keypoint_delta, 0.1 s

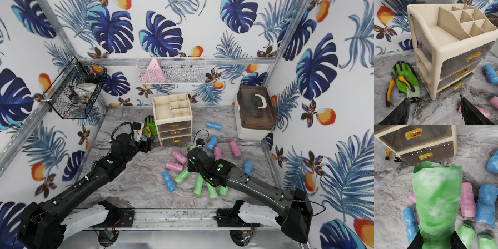R 28 717 344, -31 74 60, 95 29 13, 26. L -203 659 455, 36 36 86, 93 -7 -36, 68. Camera 886, 0 78 62, 100 0 0

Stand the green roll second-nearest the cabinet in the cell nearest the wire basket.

R511488515493475514441461515 L519473492506494495518497499
